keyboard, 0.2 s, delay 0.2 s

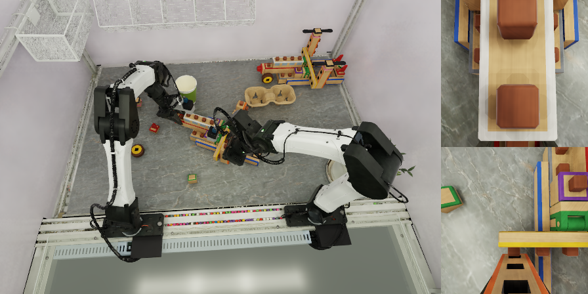R 6 758 376, -47 86 19, 37 0 93, 31. L -170 792 547, 47 86 -20, -37 -1 -93, 31. Camera 844, -2 88 47, 100 2 0

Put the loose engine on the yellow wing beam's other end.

R> s1 x31 L> x31
